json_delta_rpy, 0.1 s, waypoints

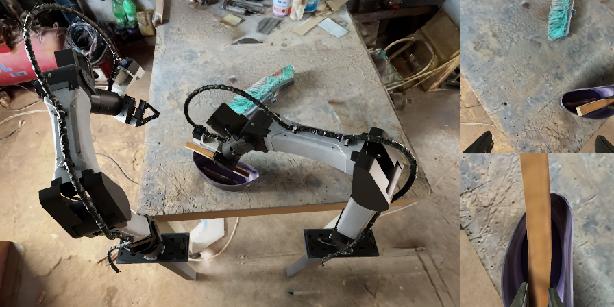R 222 75 136, 18 40 -90, 90 -43 -1, 19. L 310 274 273, 43 -51 -75, -58 -79 20, 92. Camera -160 45 839, 50 0 -87, -3 -100 -1

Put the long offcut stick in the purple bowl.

{"right": {"position": {"x": 10.0, "y": 10.5, "z": 21.2}, "rotation": {"roll": 4.6, "pitch": -2.5, "yaw": -1.5}, "grip": 0.07}, "left": {"position": {"x": 0.0, "y": 0.0, "z": 0.1}, "rotation": {"roll": -0.3, "pitch": 0.1, "yaw": -0.3}, "grip": 1.00}}
